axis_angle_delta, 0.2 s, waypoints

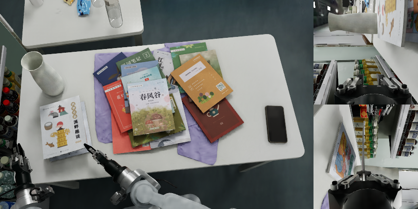R 450 217 87, 76 63 -16, 12 11 99, 5. L 500 464 108, 96 20 -18, -17 -4 -98, 30. Camera 185 -4 1133, 33 -7 -94, -20 -98 0

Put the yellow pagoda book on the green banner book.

right position: -0.1 0.0 -1.1; rotation: -0.69 0.46 -0.56 0.8; gripper: 0.0
left position: 0.0 0.0 0.0; rotation: -0.23 -0.77 -0.60 0.1; gripper: 3.0
